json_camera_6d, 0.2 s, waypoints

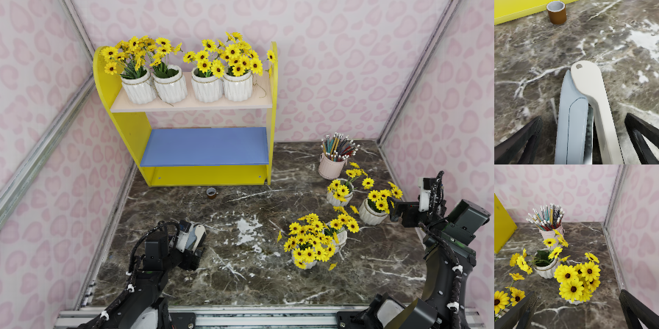R 477 106 767, -4 -43 90, 100 -3 3, 94. L -195 276 879, 32 -10 94, 91 30 -28, 94. Camera 881, -1 -64 -77
{"right": {"position": [0.477, 0.106, 0.767], "rotation": [-0.011, -0.902, -0.431, 0.999, -0.025, 0.027], "gripper": 0.094}, "left": {"position": [-0.195, 0.276, 0.879], "rotation": [0.256, -0.948, -0.189, 0.912, 0.301, -0.277], "gripper": 0.094}}

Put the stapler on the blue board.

{"right": {"position": [0.477, 0.106, 0.767], "rotation": [-0.011, -0.902, -0.431, 0.999, -0.025, 0.028], "gripper": 0.094}, "left": {"position": [-0.192, 0.276, 0.883], "rotation": [0.248, -0.948, -0.197, 0.913, 0.297, -0.280], "gripper": 0.094}}
